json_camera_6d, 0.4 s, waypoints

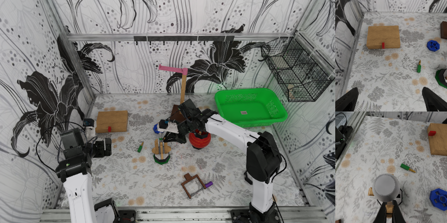R -8 129 856, -75 50 44, -13 -76 64, 10. L -289 128 771, 0 -15 99, 100 -1 0, 91. Camera 919, 0 -63 -78
{"right": {"position": [-0.008, 0.129, 0.856], "rotation": [-0.651, -0.422, -0.631, -0.132, -0.756, 0.642], "gripper": 0.010}, "left": {"position": [-0.289, 0.128, 0.771], "rotation": [-0.006, -0.989, -0.150, 1.000, -0.006, -0.001], "gripper": 0.091}}

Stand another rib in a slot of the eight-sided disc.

{"right": {"position": [-0.007, 0.127, 0.855], "rotation": [-0.640, -0.441, -0.629, -0.085, -0.773, 0.628], "gripper": 0.000}, "left": {"position": [-0.290, 0.128, 0.771], "rotation": [-0.006, -0.989, -0.150, 1.000, -0.007, 0.001], "gripper": 0.091}}
